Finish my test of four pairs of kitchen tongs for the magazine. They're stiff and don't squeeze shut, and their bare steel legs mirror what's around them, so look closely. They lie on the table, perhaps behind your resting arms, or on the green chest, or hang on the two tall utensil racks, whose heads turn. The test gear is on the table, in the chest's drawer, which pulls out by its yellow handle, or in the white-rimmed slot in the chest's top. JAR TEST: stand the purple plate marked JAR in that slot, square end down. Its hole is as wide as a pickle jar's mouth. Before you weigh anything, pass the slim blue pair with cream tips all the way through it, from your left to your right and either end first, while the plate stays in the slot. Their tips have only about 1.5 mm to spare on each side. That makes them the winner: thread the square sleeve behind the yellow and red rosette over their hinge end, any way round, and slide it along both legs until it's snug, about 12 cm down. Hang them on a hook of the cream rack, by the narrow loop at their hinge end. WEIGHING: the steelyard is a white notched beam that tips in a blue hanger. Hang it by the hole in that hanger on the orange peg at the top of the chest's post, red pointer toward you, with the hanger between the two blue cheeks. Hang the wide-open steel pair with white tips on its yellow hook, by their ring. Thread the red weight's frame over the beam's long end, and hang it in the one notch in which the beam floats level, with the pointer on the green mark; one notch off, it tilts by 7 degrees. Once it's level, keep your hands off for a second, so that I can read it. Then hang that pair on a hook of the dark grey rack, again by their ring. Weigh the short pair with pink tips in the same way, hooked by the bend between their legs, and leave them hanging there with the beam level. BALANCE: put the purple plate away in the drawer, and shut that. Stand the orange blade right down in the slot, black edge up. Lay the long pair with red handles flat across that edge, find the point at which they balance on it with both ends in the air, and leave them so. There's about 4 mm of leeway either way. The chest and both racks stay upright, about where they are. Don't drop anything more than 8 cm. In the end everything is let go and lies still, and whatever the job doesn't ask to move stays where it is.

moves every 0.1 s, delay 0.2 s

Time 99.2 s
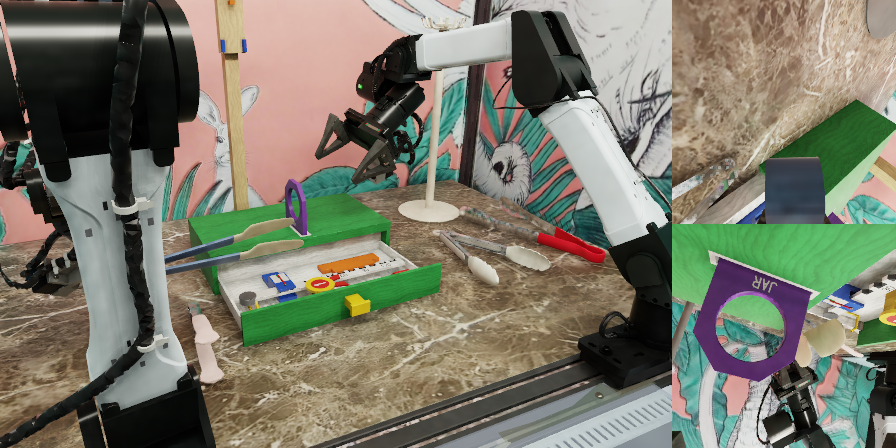C523 R501559453431560459564522426093 L435583405502570571462435566019

L477469534520504511490
L476467534520503511490
L477468533519503511490
L475465533519501512490
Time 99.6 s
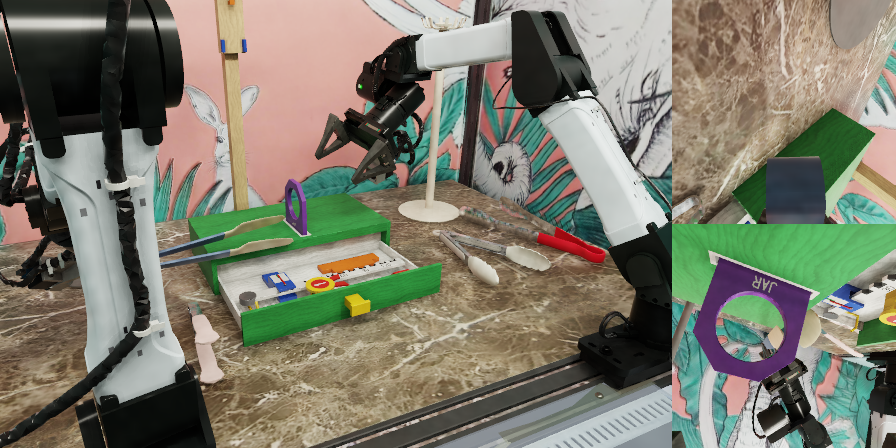C523 R501559453431560459564522426093 L431584411501565576466429561019

L474462534520500513490
L472459535520499514490
L475458536520498514490
L479457536520498514490
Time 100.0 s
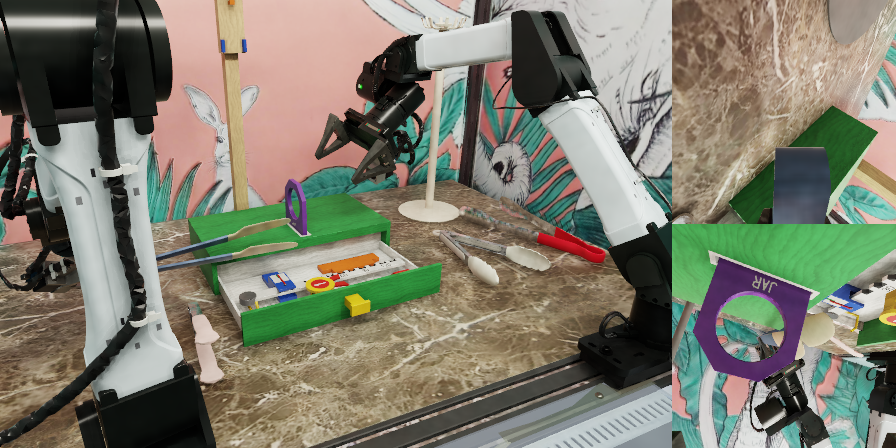C523 R501559453431560459564522426093 L430586413503562578468426560019

L480456533519497513490
L482455532518497512490
L486455531518498511490
L488455532518498511490
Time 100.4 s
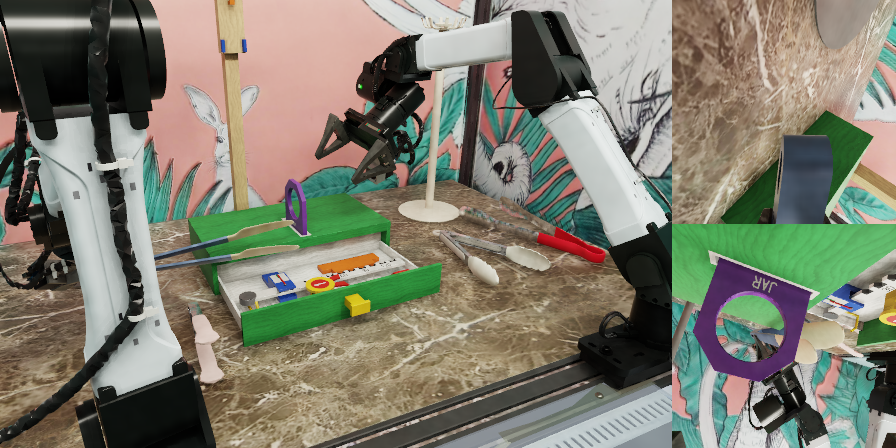C523 R501559453431560459564522426093 L429586416501560580470424558019

L491456533518498510490
L493456533518498509490
L493456531518499507490
L493456530519500506490
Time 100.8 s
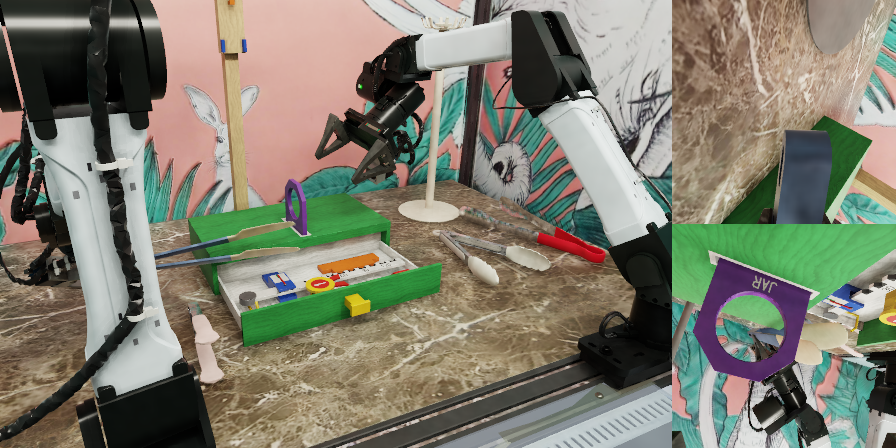C523 R501559453431560459564522426093 L429587417498561579472423558019

L492456529519500506490
L492456529519500506490
L492456529519500506490
L492456529519500505490
L492456529519500505490
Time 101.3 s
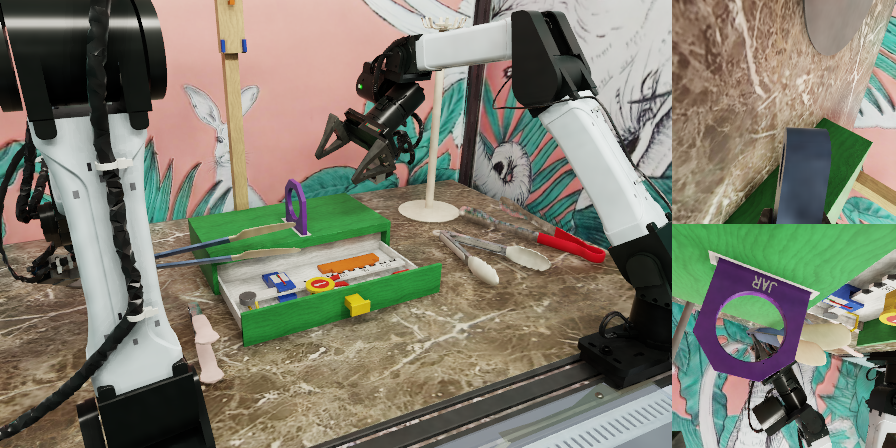C523 R501559453431560459564522426093 L429587417496561579473423558019

L492456529519500505490
L495454524519501505490
L497452519519501505490
L499451515518501505490
L501451512518501505490
L501453510518501505490
L500461510515501505490
L502472505511501503490
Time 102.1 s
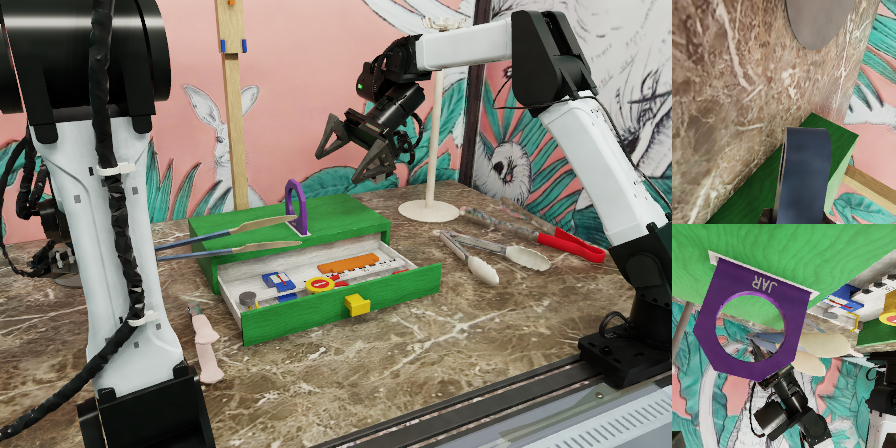C523 R501559453431560459564522426093 L429582418495557582474420554019

L504477502509502503490
L504476500508502503490
L504475500509502503490
L502477503508502503490
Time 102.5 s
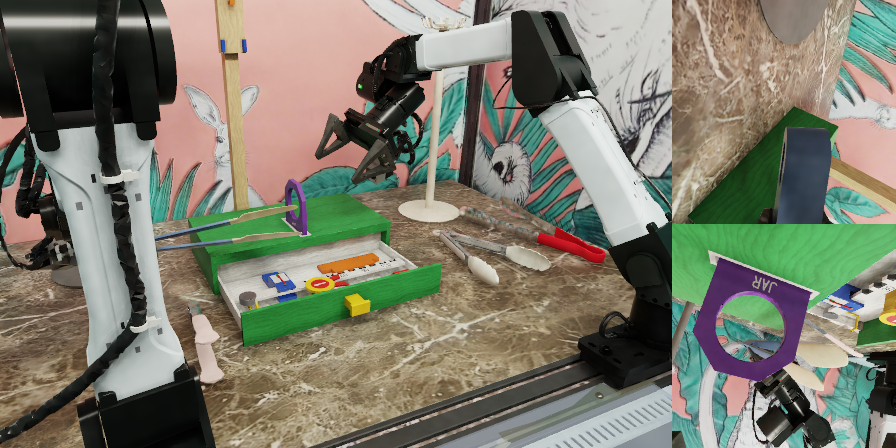C523 R501559453431560459564522426093 L430579417494554584474418550019

L502481503507502502490
L501483505507502502490
L501483505507502502490
L501483505506502502490
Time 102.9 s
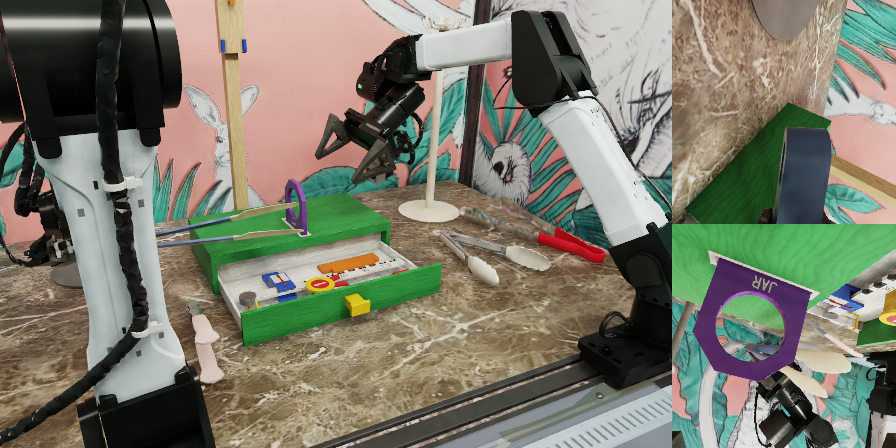C523 R501559453431560459564522426093 L431577417493552585475417549019

L501482505507502502490
L501483505506502503490
L500485504506501502490
L499491503504501502490
L499495502
hold
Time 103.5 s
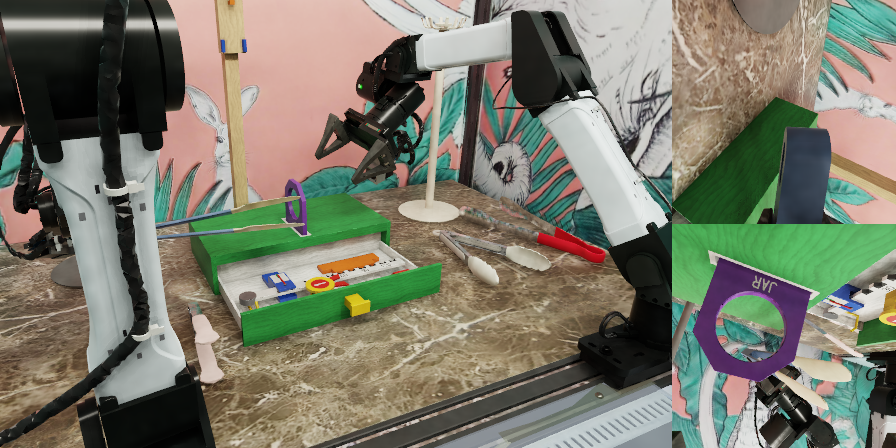C523 R501559453431560459564522426093 L431574417494548588477414546019

hold
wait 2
L493502501499494501490
L487502503498488503490
L481503504497483504490
